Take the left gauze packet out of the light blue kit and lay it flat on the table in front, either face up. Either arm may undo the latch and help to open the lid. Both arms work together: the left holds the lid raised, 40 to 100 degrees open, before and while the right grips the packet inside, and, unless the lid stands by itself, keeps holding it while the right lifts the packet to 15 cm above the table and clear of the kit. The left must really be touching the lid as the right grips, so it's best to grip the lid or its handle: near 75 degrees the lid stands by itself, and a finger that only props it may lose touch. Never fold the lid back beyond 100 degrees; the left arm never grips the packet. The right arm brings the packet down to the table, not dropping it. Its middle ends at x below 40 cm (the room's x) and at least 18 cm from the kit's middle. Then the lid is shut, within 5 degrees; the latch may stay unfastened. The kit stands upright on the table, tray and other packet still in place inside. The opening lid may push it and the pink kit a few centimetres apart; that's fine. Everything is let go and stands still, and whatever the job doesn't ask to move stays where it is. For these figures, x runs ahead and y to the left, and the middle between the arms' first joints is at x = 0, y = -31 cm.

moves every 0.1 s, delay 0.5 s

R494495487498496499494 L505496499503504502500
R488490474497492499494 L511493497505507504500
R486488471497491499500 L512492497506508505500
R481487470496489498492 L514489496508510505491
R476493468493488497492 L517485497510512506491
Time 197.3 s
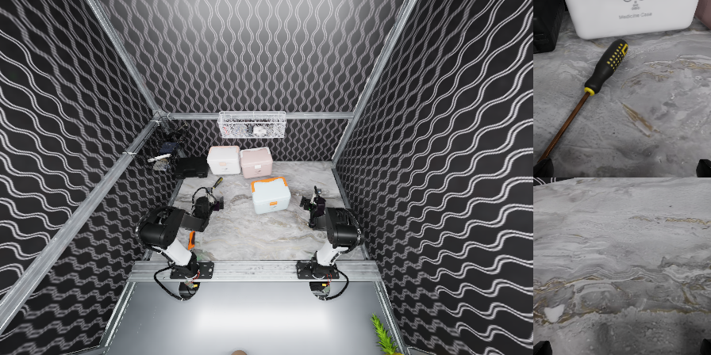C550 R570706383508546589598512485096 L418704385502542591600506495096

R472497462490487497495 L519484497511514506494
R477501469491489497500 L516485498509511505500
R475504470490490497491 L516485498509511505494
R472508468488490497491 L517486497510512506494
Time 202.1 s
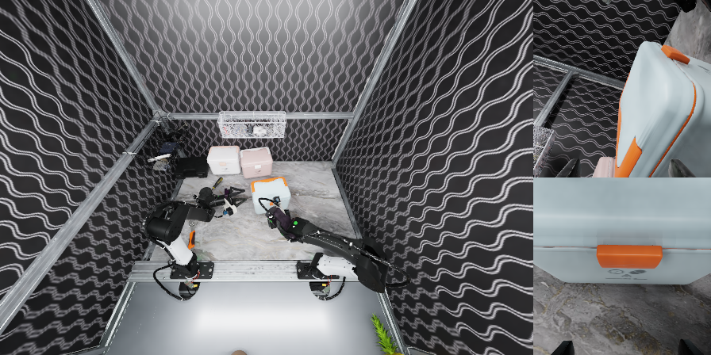C550 R512686347483570570597500523068 L471673366597501523507595469061

R502492503502502500500 L501497498
R502492502502502500500 L501496499
R502492503502502500500 L501496499
R502492503502502500500 L501496499
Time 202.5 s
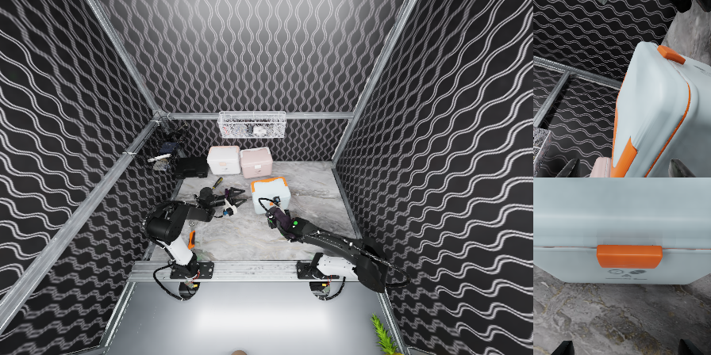C550 R512686347483570570597500523068 L471673366597501522506595469061

R503492503502502500500 L501496499
R502492503502502500500 L501496499
R502492503502502500500 L501496499
R502492502502502500500 L501497499
R502492503502502500500
R502492503502502500500
R503491503502502500500
R502492503502502500500
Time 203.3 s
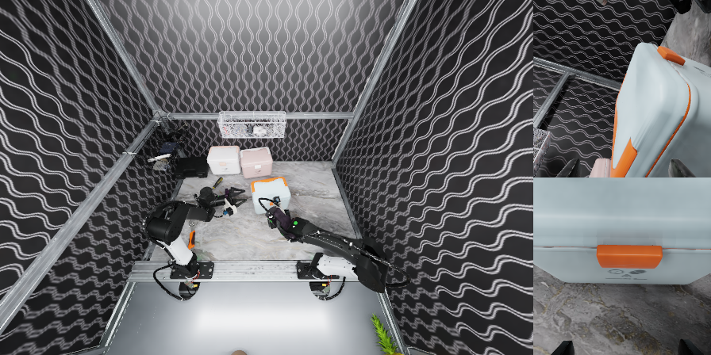C550 R512686347483570570597500523068 L472673366598501521506595469061

R502492503502502500500
R502492502502502500500
R502492503502502500500
R502492503502502500500
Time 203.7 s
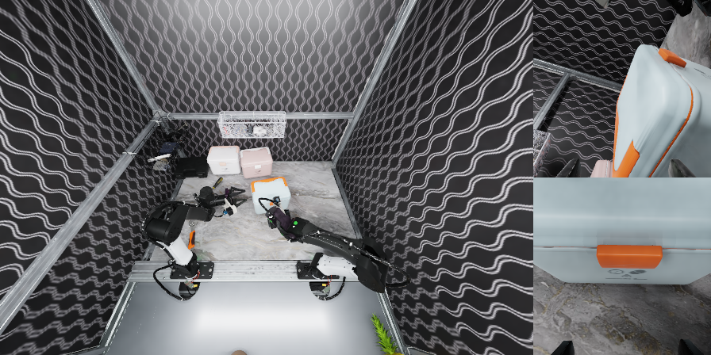C550 R512686347483570570597500523068 L472672366598501521505595468061

R503492503502502500500
R500494512499503499500
R498496521496503498500
R498496519496502499500
R497499518495501499500
R496499514494499499500
R495499517494499498500
R496499512495499498500
R498499509496499498500
R499499507496499498500
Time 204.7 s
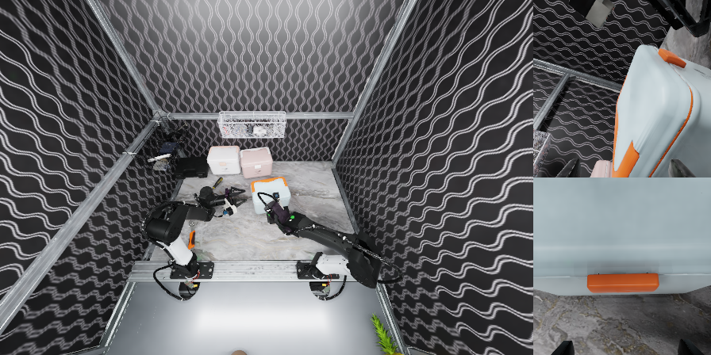C550 R511686352486572567598501519068 L472672366598501521505595468061

R499498509496499498500
R499498510496499498500
R499499509496499498500
R499499508496499498500
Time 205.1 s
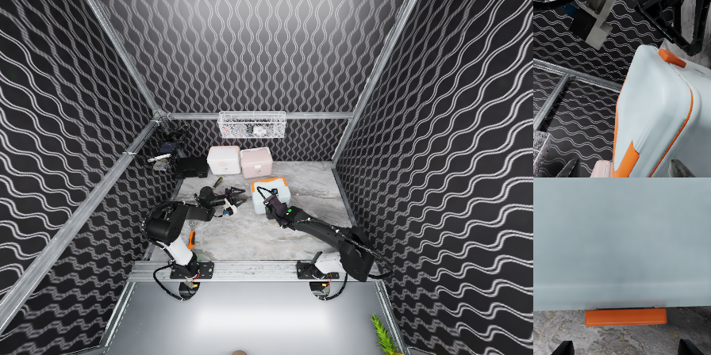C550 R510687356487576564598501519068 L472672366598501521505595468061

R500499505497499498500
R501498503
R501497502
R501496502
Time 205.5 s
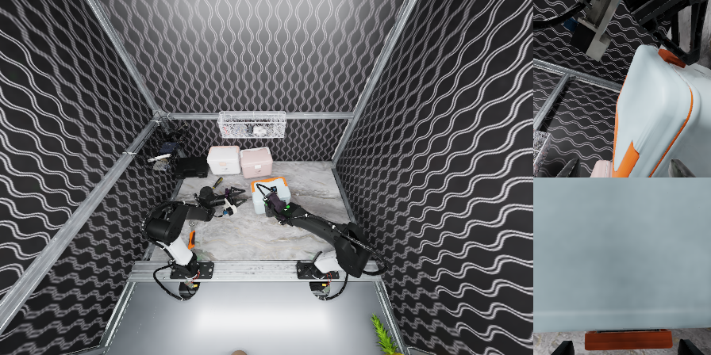C550 R509688359488578561598501518068 L472672366598501521505595468061

R501496502
R501496502
R502497502
R502496502
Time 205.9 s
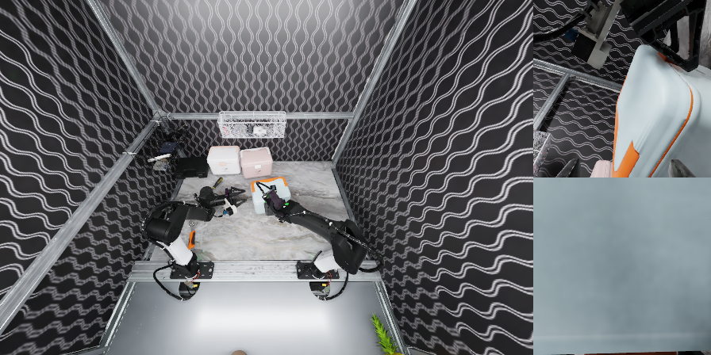C550 R509688360488580559598501519068 L472672366598501521505595468061

R502497502
R502497502
R501497502
R501496502
R501496502
R501496502
R501496502
R501496502
R501497502
R502499501
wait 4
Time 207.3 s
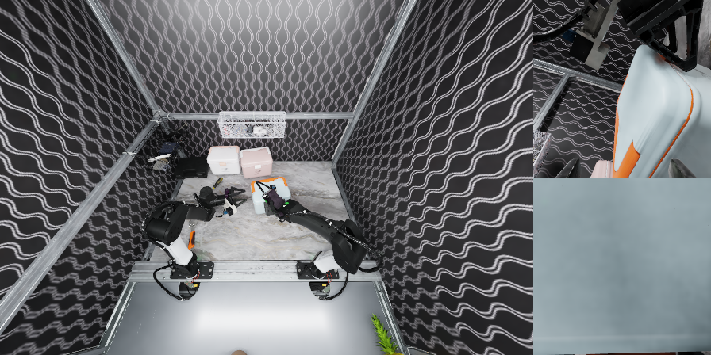C550 R509688361488580559598501519068 L472672366598501521505595469061

R500500500500500500460
R500500500500500500460
R500500500500500500460
R500500500500500500460
R500500500500500500460
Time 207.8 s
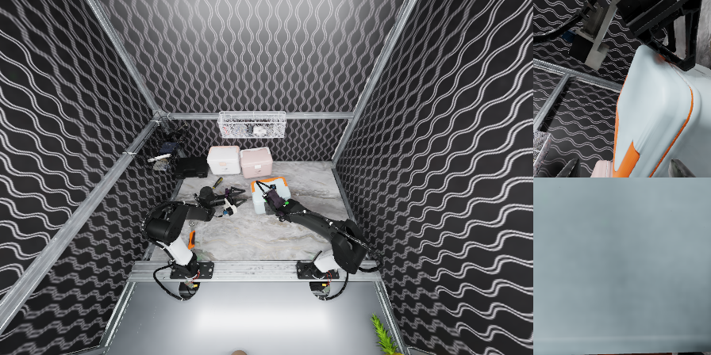C550 R509688361488580559598500519068 L472672366598501521505595469061

R500500500500500500460
R500500499492500499490
R500499498485500497490
R500499496478500496490
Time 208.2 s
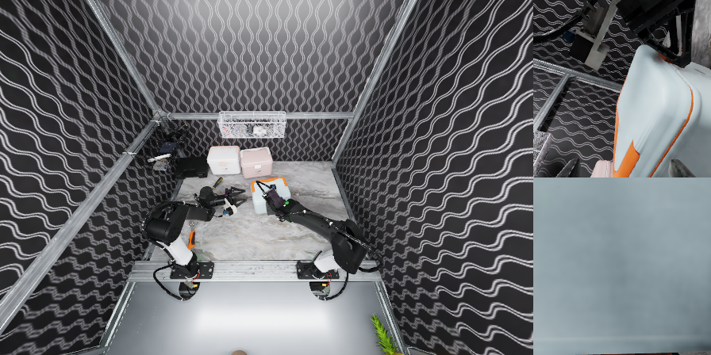C550 R509688361488580559598500519043 L472672366598501521505595469061

R501499493476501496490
R503498490475501496490
R504499487474500496490
R504497486477500496490
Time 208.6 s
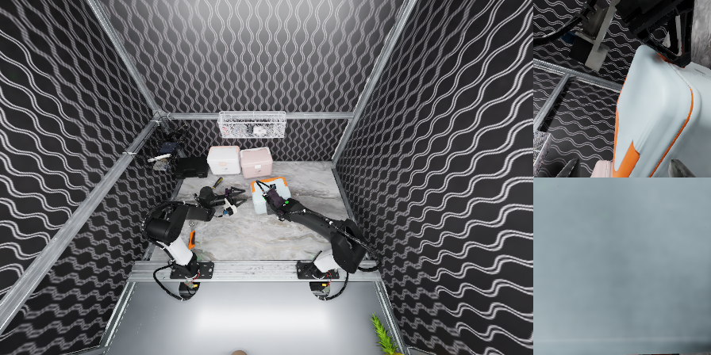C550 R509688361489584553598500519043 L472672366598501521505595469061

R505496485480500497490
R504493486487500498490
R504491487492500499490
R503490491498501500490
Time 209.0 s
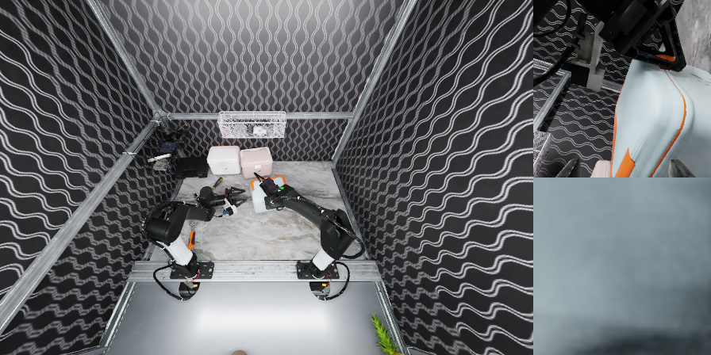C550 R509687362493593535598500519043 L472672366598501521505595469061

R502491494502501501490
R501493495511501503490
R501493495518500505490
R503494496524501505490
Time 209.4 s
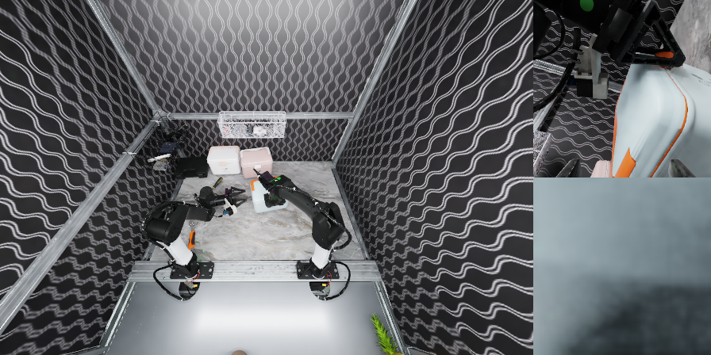C550 R509685360497598518598500519043 L472672366598501521505595469061

R500494499527502506490
R498494503529502506490
R498495505530503507490
R498495505530502506490
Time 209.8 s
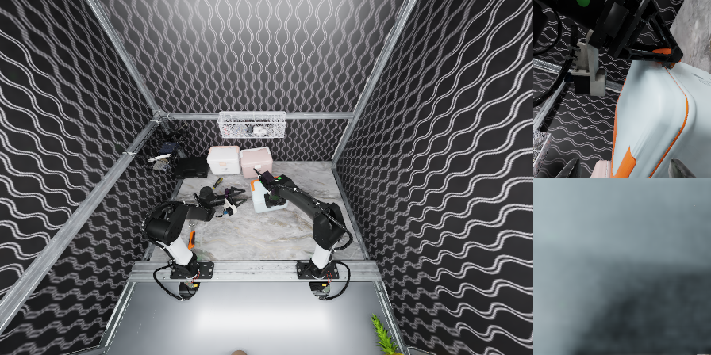C550 R510685359495597524598500519043 L472672366598501521505595469061

R498495505530502506490
R498495505530502506490
R498494505530502506490
R498493505530502506490
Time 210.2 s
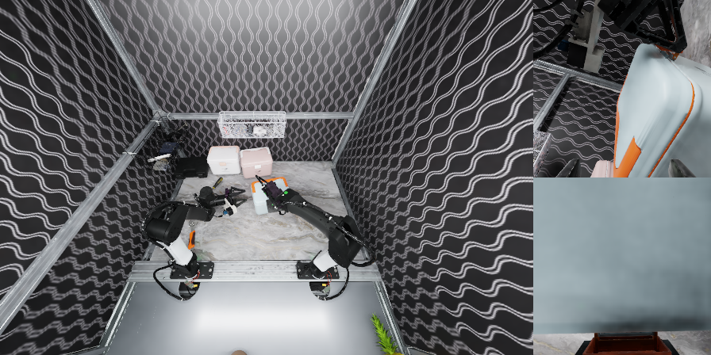C550 R511685357490588547598500520043 L472672366598501521505595469061

R498493505530502506490
R499492505531501506490
R499490505532501506490
R499489503528501505490
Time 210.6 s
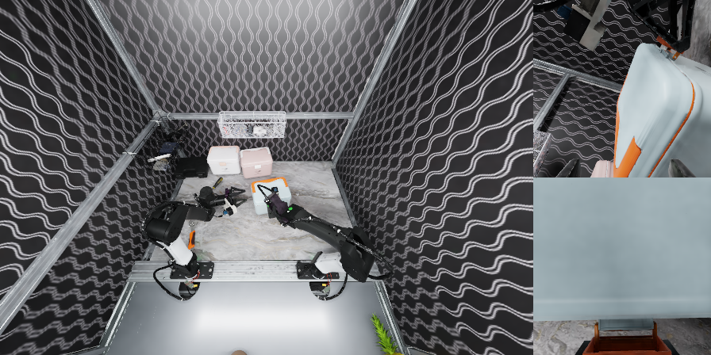C550 R511685357486571569598500520043 L472672366598501521505595469061

R499488503524501504490
R499487503517501502521
R500487502512501501521
R501487500508501501520
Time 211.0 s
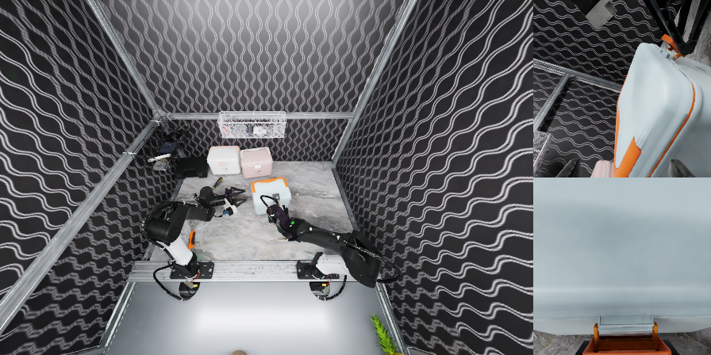C550 R510687357483553583598501519043 L472672366598501521505595469061

R501492498505501502500
R501496497504501501500
R501497497503501501500
R502486497497501500500
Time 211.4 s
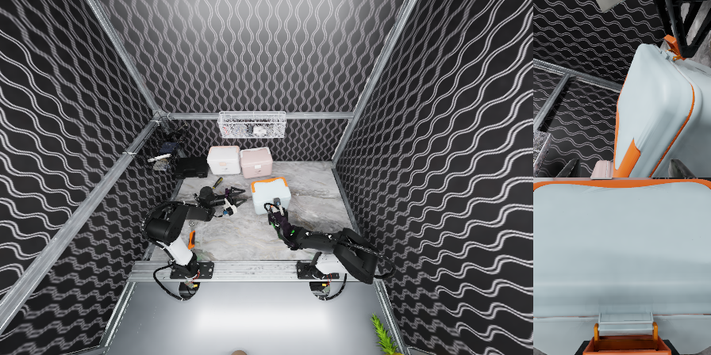C550 R510686359482535592598499520062 L472672366598501521505595469061

R502475498492501500500
R501465500487501499493
R500464501484500500493
R504488499481500496472
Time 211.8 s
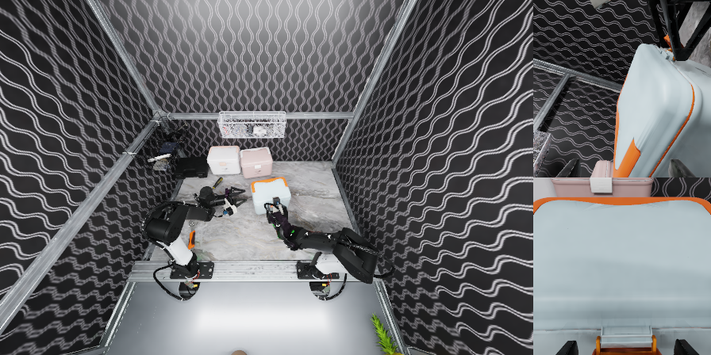C550 R510684359482533593598499519063 L472672366598501521505595469061

R506509496479499494476
R506526493483499495474
R504532494488499496486
R503533492493500499492
